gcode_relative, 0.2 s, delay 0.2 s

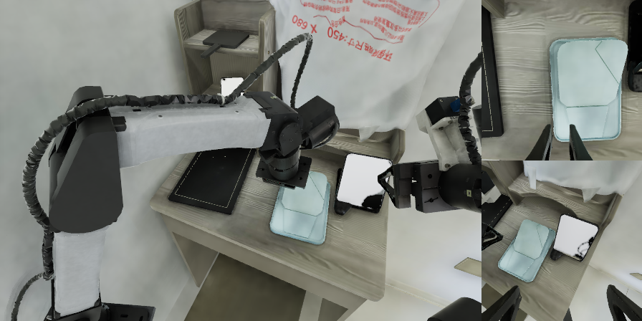R 203 -245 233, 73 13 -68, 18 -98 0, 86. L 291 -56 108, 36 -12 -93, -29 -96 1, 19. Camera -81 -2 553, 70 8 -71, 8 -100 -4

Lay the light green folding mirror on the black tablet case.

T1 G91 G1 X0.0 Y0.0 Z0.0 A0.0 B0.0 C0.0 S86.4
T2 G91 G1 X-0.3 Y0.2 Z0.2 A0.0 B0.0 C0.0 S19.7
